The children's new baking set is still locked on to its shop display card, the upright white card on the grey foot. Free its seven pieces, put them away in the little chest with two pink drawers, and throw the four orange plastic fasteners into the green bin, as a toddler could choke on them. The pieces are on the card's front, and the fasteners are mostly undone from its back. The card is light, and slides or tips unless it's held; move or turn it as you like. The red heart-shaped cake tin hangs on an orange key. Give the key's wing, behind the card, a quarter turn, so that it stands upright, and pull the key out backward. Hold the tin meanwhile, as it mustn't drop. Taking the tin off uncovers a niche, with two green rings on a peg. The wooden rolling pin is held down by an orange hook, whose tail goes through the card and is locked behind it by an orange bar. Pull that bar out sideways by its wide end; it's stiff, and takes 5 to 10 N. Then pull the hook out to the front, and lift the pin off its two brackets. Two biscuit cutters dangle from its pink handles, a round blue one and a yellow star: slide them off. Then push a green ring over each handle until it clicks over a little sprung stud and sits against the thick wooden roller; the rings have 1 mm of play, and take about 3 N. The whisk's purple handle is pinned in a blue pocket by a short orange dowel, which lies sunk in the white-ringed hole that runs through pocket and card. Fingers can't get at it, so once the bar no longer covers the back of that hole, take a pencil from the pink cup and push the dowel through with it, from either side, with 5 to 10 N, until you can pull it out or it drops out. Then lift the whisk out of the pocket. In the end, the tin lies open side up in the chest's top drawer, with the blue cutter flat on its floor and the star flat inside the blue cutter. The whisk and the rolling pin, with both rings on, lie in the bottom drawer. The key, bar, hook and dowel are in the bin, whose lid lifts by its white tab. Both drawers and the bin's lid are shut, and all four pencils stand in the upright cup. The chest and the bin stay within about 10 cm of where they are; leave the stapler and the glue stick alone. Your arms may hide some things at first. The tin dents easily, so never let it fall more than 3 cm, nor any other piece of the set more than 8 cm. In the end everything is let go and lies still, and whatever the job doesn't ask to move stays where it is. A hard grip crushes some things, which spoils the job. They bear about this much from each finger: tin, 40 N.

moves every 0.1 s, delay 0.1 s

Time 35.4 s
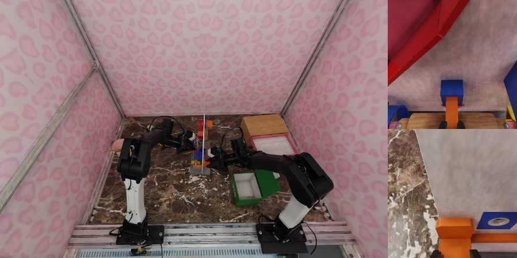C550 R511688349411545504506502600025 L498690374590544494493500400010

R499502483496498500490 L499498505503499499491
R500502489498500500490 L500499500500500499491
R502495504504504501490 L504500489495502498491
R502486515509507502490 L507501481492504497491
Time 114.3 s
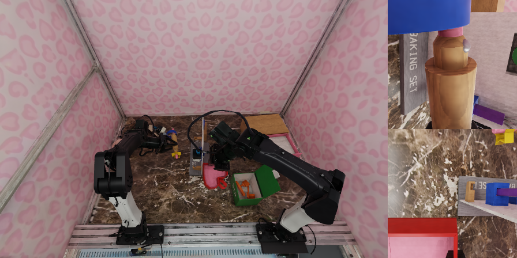C550 R513656333459590516502484599003 L473677371587547517546412510028

R525483522504514499500 L500492499
R527481526505516500500 L500492499
R533479531505519501500 L500492499
R524482525505515501500 L500492499
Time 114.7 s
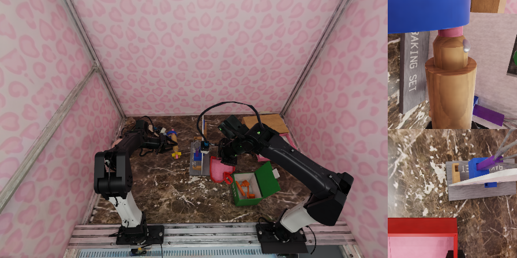C550 R522652338462590521515483597003 L473677371587547517546412513028

R523484525505515500500 L500493499
R525487528504517500500 L500495500
R530488532504519500500 L500498500
R535491537503521499500
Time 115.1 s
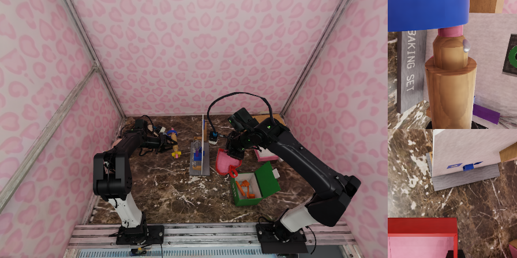C550 R531649345466590528529482594003 L473676371587547518545412512028

R534493537503520498500
R532495537502520498500
R532501539501519497500
R532507540500519497500
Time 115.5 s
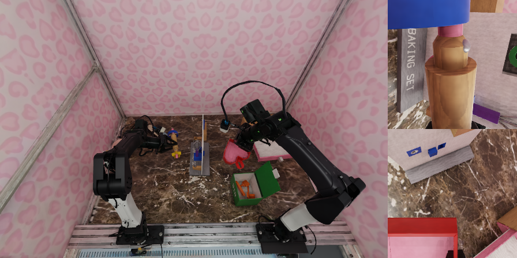C550 R542646354472589536547480586003 L473676371587547517545412512028

R534510540499520497500
R523507531500515497500
R524506531500514498500
R527508532500515498500
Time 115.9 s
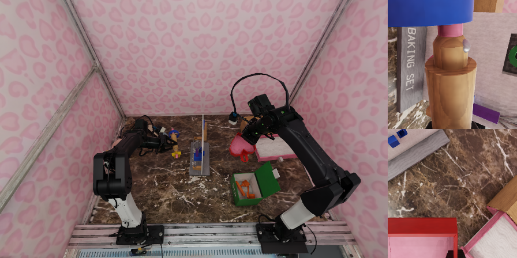C550 R552648362480591537560482578003 L473676371587547517545412512028

R533510535499517498500
R527510531499514497500
R527511530499514497500
R530512529499514498500
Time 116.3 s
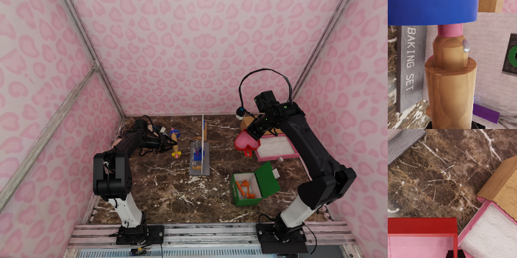C550 R561650369485592537570483569003 L473675371587547517545412512028

R536514532498516498500
R531512528499514498500
R529514527499513498500
R532515525498513498500
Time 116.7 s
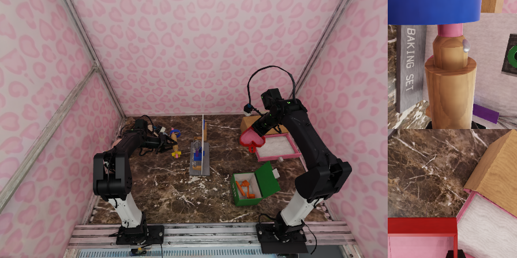C550 R571654375491593536579485560003 L473675371587547517545412512028

R537517529498515499500
R532515526499513499500
R532517523498513499500
R533517522499513499500
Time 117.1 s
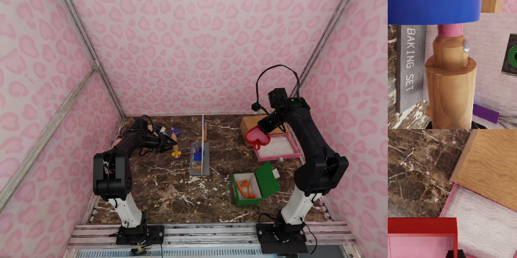C550 R581658379495594533586487550003 L473675371587547517545412512028

R538519525498514499500
R532517522499512499500
R533518521499512500500
R535519518499512501500
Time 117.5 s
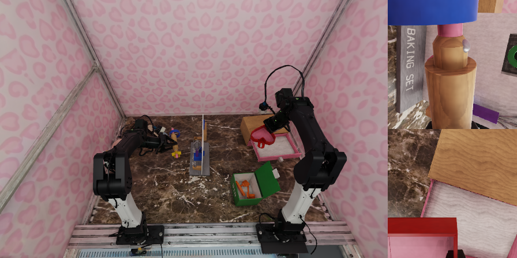C550 R591662383498595530591490540003 L473675371587547517545412511028

R540521520498514501500
R533518519499512501500
R533520516499511502500
R533520512499511503500
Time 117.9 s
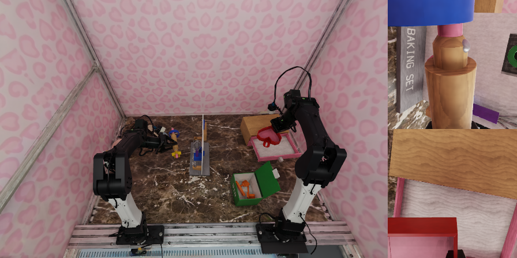C550 R602667385500596526596492529003 L473675371587547517545412511028

R535520513499512504500
R533520513499511503500
R526522512499509503500
R517521510500507502500
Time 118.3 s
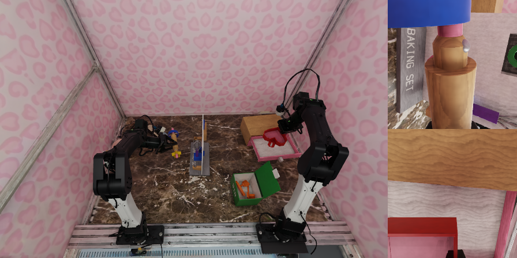C550 R612672385499597524598497518003 L473675371587547517545412511028

R513520510501505502500
R511522508500504502500
R510522507500504502500
R511520507500504501500
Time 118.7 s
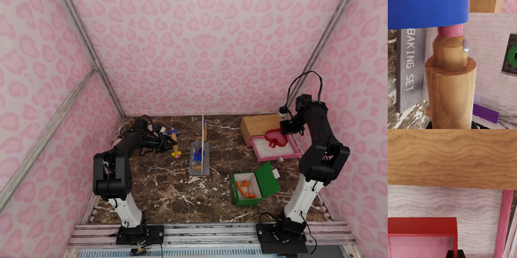C550 R615674385497597524599499515003 L473675371587547517545412511028

R510520507500504501500
R509518508500504501500
R510519507499504501500
R509517507499503501500
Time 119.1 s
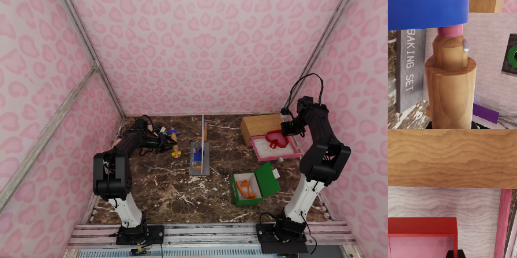C550 R617677385497597525599500512003 L473675371587547517545412511028

R507517507
R505516507
R504515506
R504515506
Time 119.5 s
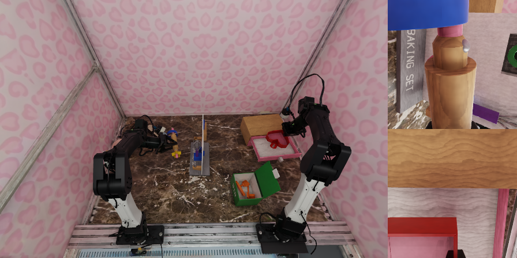C550 R618677385496597525599501511003 L473675371587547517545412511028

R504514506
R504513505
R503509503
R502503501
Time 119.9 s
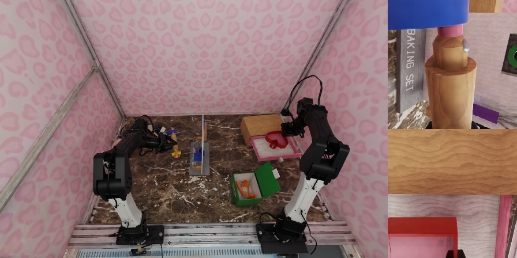C550 R618681387496597524599502510003 L473675371587547517545412511028

hold
hold
hold
hold
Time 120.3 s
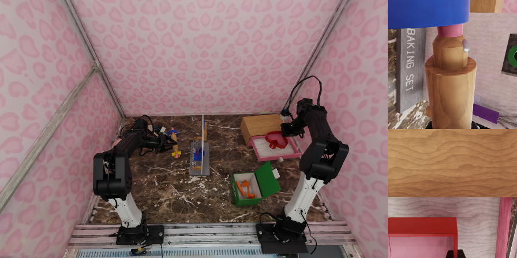C550 R619681387496597524599502510003 L473675371587547517545412511028

hold
hold
hold
hold
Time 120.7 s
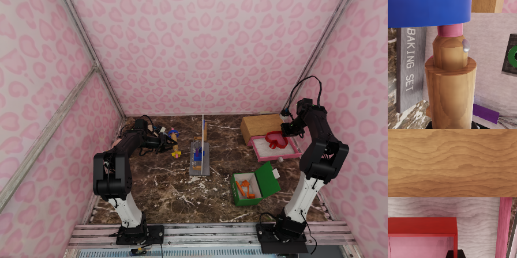C550 R619681387496597524599502510003 L473675371587547517545412511028

hold
hold
hold
hold
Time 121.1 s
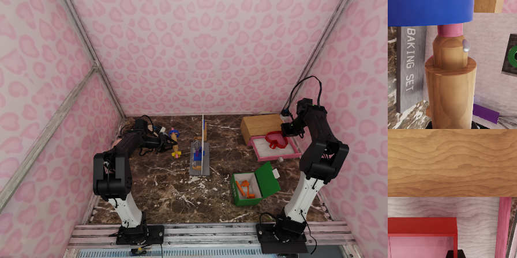C550 R619681387496597524600502510003 L473675371587547517545412511028

hold
hold
hold
hold
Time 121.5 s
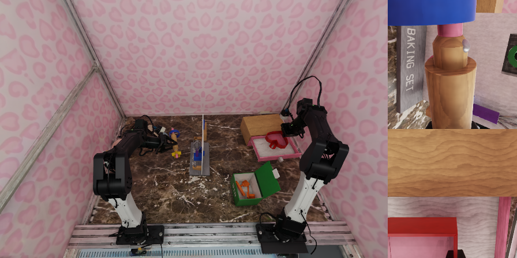C550 R619681387496597524600501510003 L473675371587547517545412512028

hold
hold
hold
hold
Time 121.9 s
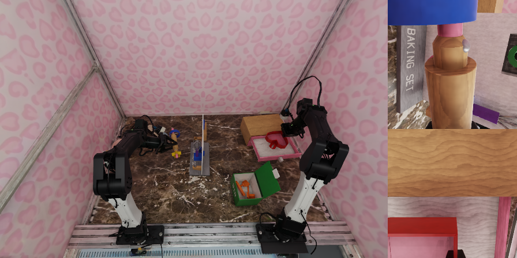C550 R619681387496597524600501510003 L473675371587547517545412512028

hold
hold
hold
hold
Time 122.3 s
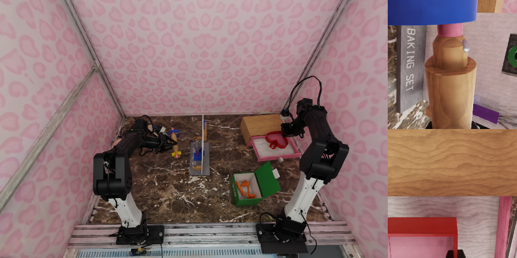C550 R619681387496597524600501510003 L473675371587547517545412511028

hold
hold
hold
hold
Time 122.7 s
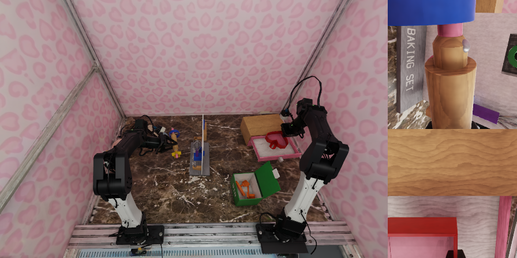C550 R619681387496597523600502510003 L473675371587547517545412511028

hold
hold
hold
hold
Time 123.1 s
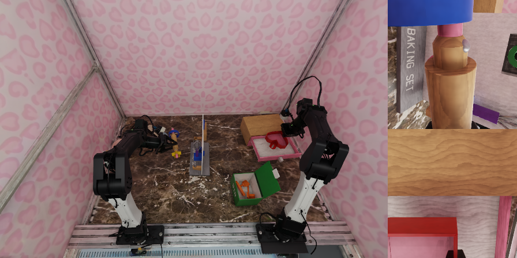C550 R619681387496597524600501510003 L473675371587547517545412511028

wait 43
R501508499
R501516498500500499500
R501522498
R501525499
R502523502
R502516503
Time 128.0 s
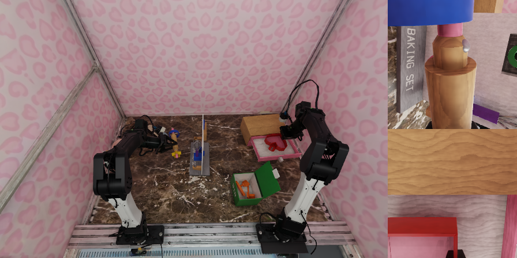C550 R618686386496597523600502510003 L473675371587547517545412511028

R502515502
R502515501
R501517500
R501516500
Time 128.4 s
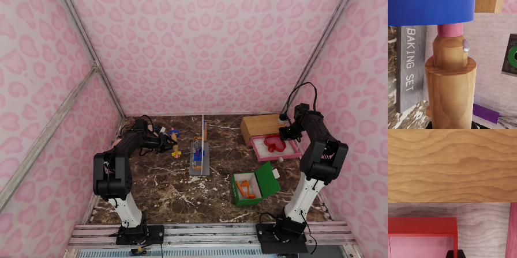C550 R619689386497597524600501510003 L473675371587547517545412511028

R501516500
R501516500
R501514499
R501511499
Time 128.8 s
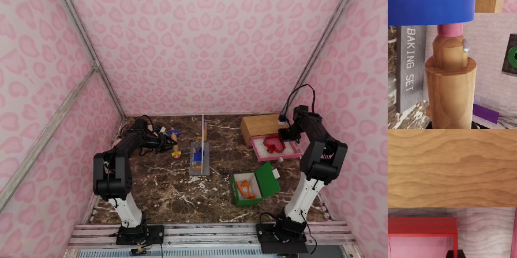C550 R619691386497597524600501510003 L473675371587547517545412511028

R501509499
R501509498
R501509498
R501508498
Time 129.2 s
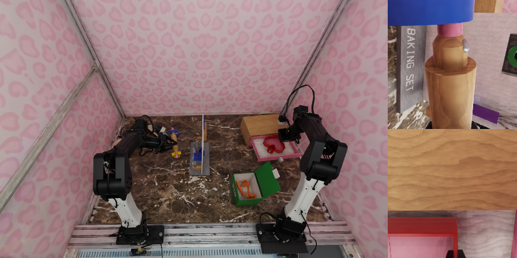C550 R619692386497597525600501510003 L473675371587547517545412511028

R501505499
R501504500
R500504500
R500503499
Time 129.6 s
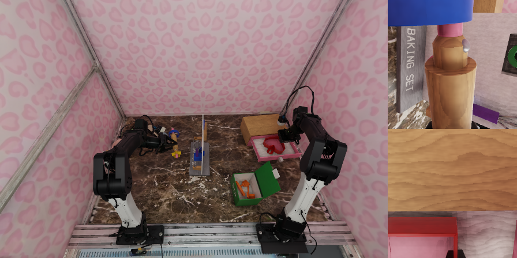C550 R619693386497597524600500509003 L473675371587547517545412511028

R499503499
R499503499
R500502500
R499502500
R500502500
R500502500
R500502500
R499502500
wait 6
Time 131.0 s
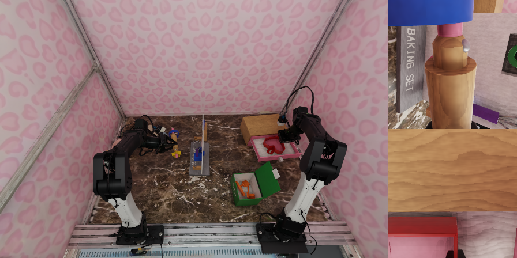C550 R619693386497597524600500510003 L473675371587547517545412511028

hold
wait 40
R500500500500500500514
R500500500500500500512
R500500500500500500507
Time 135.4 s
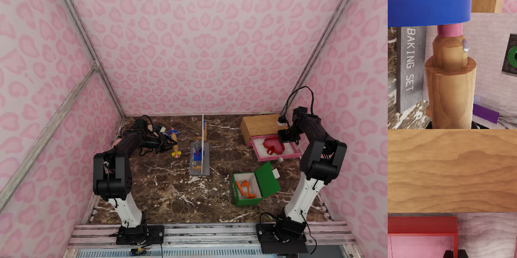C550 R619694386497597524600500510010 L473675371587547517545412511028

hold
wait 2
R499478499
R498455499500500499500
R484442504505498495500
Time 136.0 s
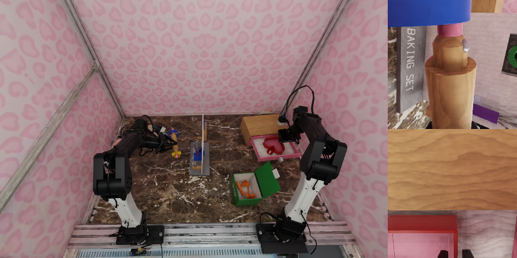C550 R619690387497597524600500510014 L473675371587547517545412511028

R469443504507496491500
R450452504510494489500
R443448510515494487500
R445445516521495488540
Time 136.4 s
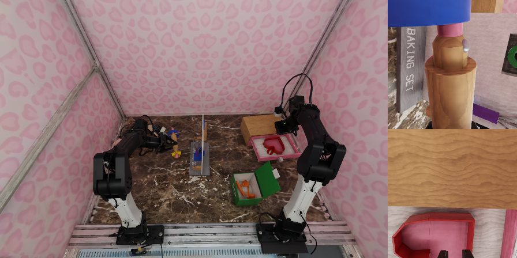C550 R609676390503595531598492517014 L473675371587547517545412511028

R449448519524497490540
R450452521526497492524
R449453522527497494500
R455456520526498497500
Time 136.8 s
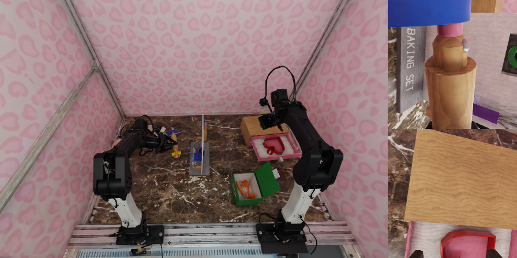C550 R589663395507587549595479524055 L473675371587547517545412511028

R461456518524499499500
R467458516523500500500
R478465512519501501500
R475465509518500502500
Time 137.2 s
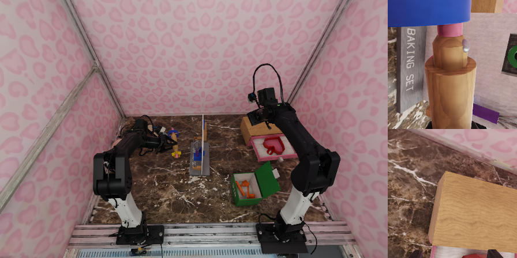C550 R575655400506577564593472525056 L473675371587547517545412511028

R472463508519500503500
R464460507520499503500
R471464505518499504500
R472462504518499505500
